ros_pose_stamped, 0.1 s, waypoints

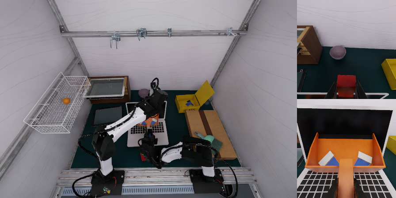R 256 51 122, 99 3 -10, 3 -100 0, 21. L 425 16 303, 92 3 -39, 3 -100 -1, 27. Camera -134 52 890, 66 0 -75, -1 -100 0
right_pose: {position: {x: 0.2561, y: 0.0505, z: 0.1219}, orientation: {x: -0.743, y: -0.012, z: -0.669, w: 0.010}}
right_gripper: {position: 0.0206}
left_pose: {position: {x: 0.4251, y: 0.0165, z: 0.3025}, orientation: {x: -0.834, y: -0.009, z: -0.552, w: 0.010}}
left_gripper: {position: 0.0269}

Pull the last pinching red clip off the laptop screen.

right_pose: {position: {x: 0.2558, y: 0.0504, z: 0.1224}, orientation: {x: -0.742, y: -0.010, z: -0.670, w: 0.006}}
right_gripper: {position: 0.0000}
left_pose: {position: {x: 0.4192, y: 0.0257, z: 0.2985}, orientation: {x: -0.832, y: -0.008, z: -0.554, w: 0.008}}
left_gripper: {position: 0.0000}
